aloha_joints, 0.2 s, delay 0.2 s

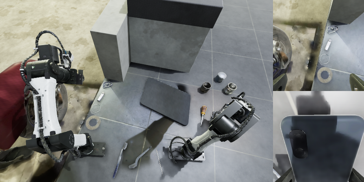R joints -50 98 56 -49 0 -23, 174 -490 27, -1 2 -100, -45 -89 -1, 77. L joints 13 76 99 -83 6 12, 272 327 327, 50 1 -86, 0 -100 0, 94. Camera -144 -11 906, 52 3 -85, 5 -100 -1
[0.235, 1.322, 1.726, -1.457, 0.110, 0.205, 1.00, -0.877, 1.717, 0.973, -0.852, -0.001, -0.407, 0.82]

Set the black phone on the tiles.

[0.235, 1.322, 1.726, -1.457, 0.110, 0.205, 1.00, -0.888, 1.736, 0.949, -0.785, -0.002, -0.372, 0.66]
